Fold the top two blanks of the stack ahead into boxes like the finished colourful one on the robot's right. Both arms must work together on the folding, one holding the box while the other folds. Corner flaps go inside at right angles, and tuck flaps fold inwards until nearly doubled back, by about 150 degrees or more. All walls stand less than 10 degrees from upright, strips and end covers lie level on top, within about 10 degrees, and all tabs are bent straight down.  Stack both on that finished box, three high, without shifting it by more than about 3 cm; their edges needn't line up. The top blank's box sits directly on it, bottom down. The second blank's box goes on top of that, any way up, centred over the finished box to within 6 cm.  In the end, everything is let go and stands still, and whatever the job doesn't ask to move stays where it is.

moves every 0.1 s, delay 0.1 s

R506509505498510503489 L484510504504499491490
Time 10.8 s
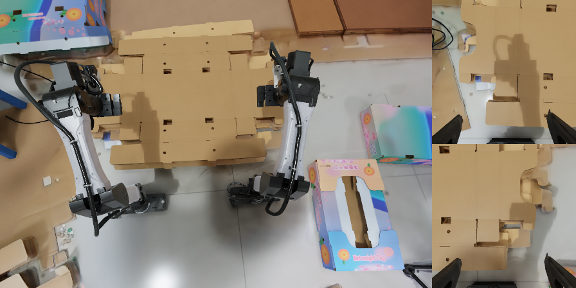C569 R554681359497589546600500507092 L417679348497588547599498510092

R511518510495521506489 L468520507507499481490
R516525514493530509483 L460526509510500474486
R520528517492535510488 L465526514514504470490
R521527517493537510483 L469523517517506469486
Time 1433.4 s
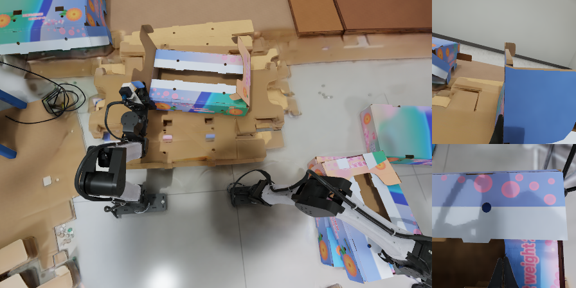C569 R650708240552584514519504402000 L438698385502486599596474494003

R498486504
R498487504498501498500
R498488504
R497488504
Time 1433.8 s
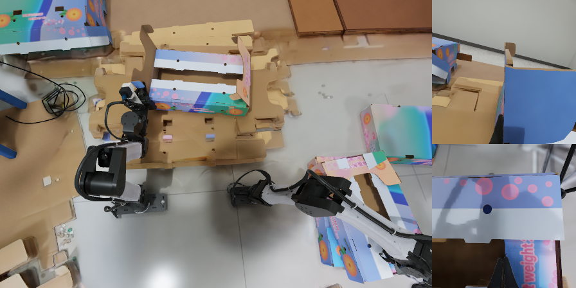C569 R650707240552584513519504402000 L438698385502486599596474494003

R497488503
R497490503
R498496501
hold
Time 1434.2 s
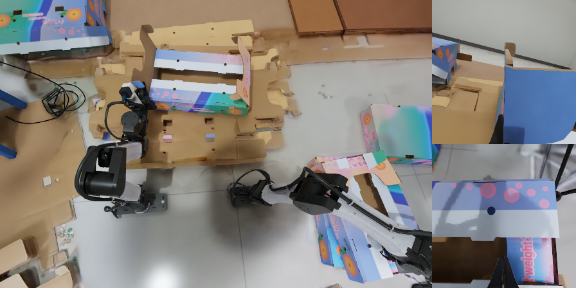C569 R650703241554583512518502402000 L438698385502486599596474494003

R500504500
R500503500
R500503500
R500503500
R500503500
R500503500
R500503500
R500503500
R500503500
R500496498494501504520
R500490496488503508520
R502484492483504510531
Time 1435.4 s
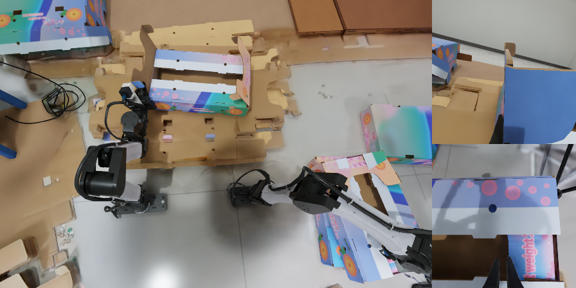C569 R649702242551585510518500402013 L438698385502486599596474494003

R503485487480506511519
R501495484479508513524
R500501484478509514515
R499503484478509514519
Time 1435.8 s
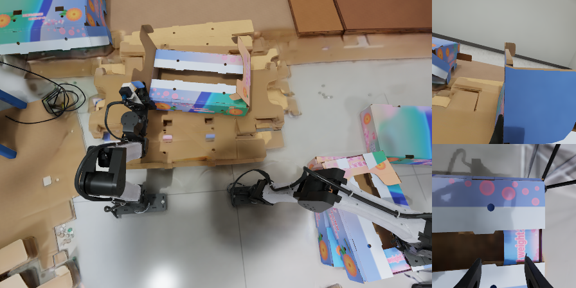C569 R649697242542590492517484403049 L438698385502486599596474494003

R499503484477509514513
R498504483477509514518
R498505484477509514512
R498507483477510514517
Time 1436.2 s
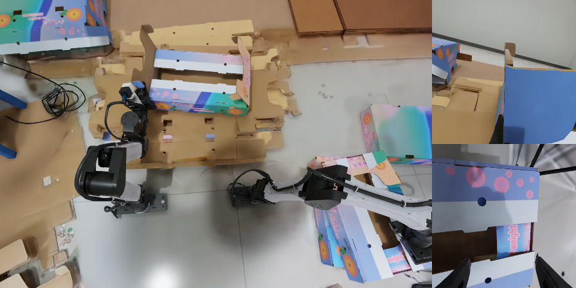C569 R649698242528592472516466407073 L438698385502486599596474494003

R498507483476510513512
R499508482481508509510
R499507482486506506505
R498510483491505505500
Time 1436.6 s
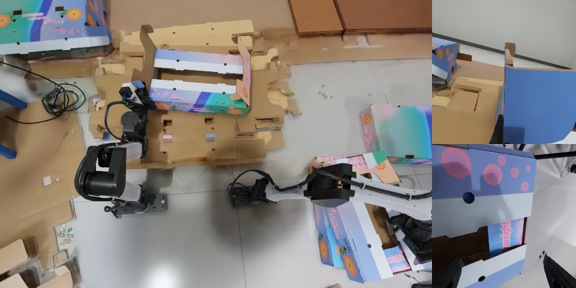C569 R649699239517587453516451414090 L438698385502486599596474494003

R499513486494504505500
R501516487495503504500
R502517488495503504500
R500515490496503504500
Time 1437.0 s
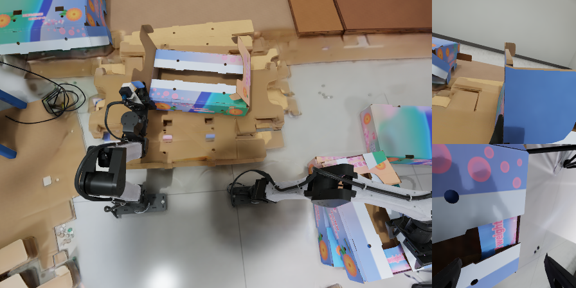C569 R649700237514584448515446417091 L438698385502486599596474494003

R500512491497502504500
R500510493498502503500
R501510493498502502500
R501510493498502502500
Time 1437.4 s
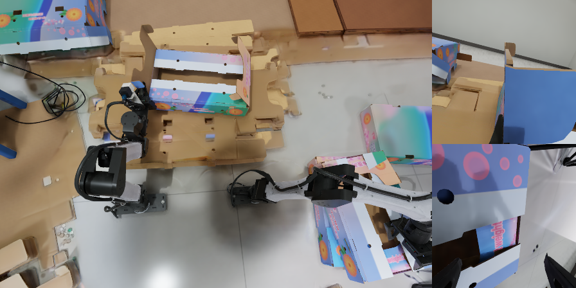C569 R649701236513584447515445418091 L438698385502486599596474494003

R500510494499502503500
R500508495
R500505497
hold
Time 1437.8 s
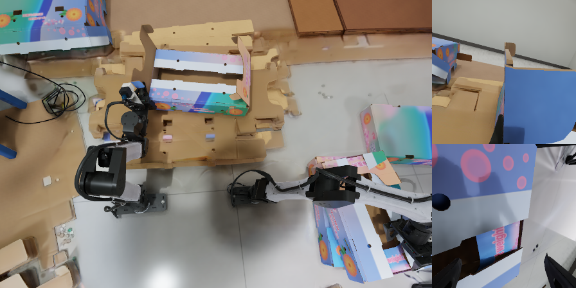C569 R649704235510584446516445418091 L438698385502486599596474494003

R500496499
R500496499
R500497500
R500497500
R501497500
R501497500
R500497500
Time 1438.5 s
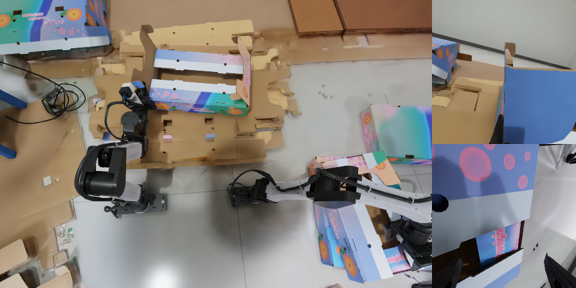C569 R649704235510583446516445418091 L438698385502486599596474494003

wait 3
R500504497
R501508493
R501513490
R500518489
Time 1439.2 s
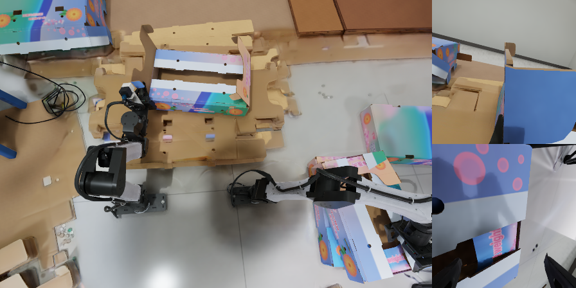C569 R650704234511583445514444418091 L438698385502486599596474494003

R498521491
R499521492501498502500
R499521492501498502500
R499520492501498503500
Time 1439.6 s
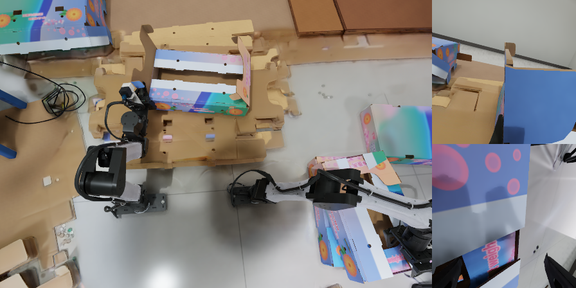C569 R650708230511582444513443419091 L438698385502486599596474494003

R499514493502498502500
R499510495502498502500
R500510496502498502500
R500509495501498502500
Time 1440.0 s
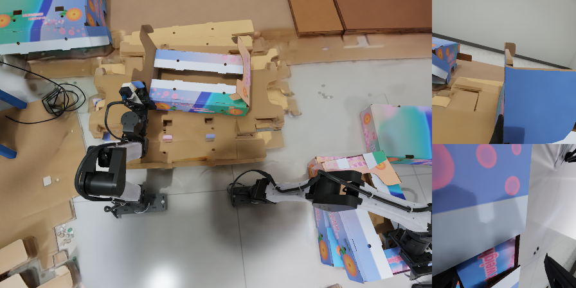C569 R650710228511582445513443419091 L438698385502486599596474494003

R501507495
R501505494499499502500
R501503494
R502500494497499501500
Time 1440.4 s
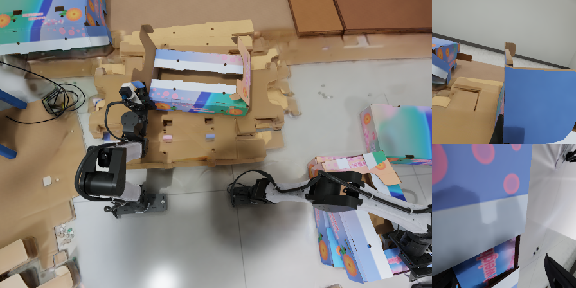C569 R650710228511583445514444418091 L438698385502486599596474494003

R502497494496499500500
R502495493495499500500
R502494493495499500500
R501493493495499500500
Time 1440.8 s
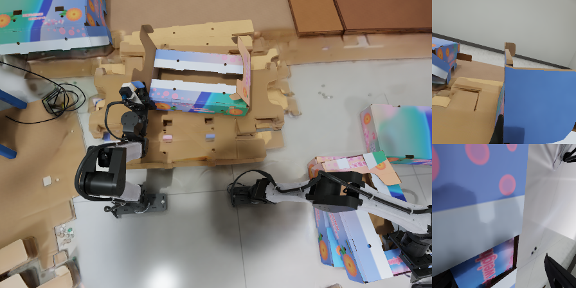C569 R650710227511581443514442420091 L438698385502486599596474494003

R501492493495499500500
R501491493495499499500
R501490493495500499500
R501489494494500499500
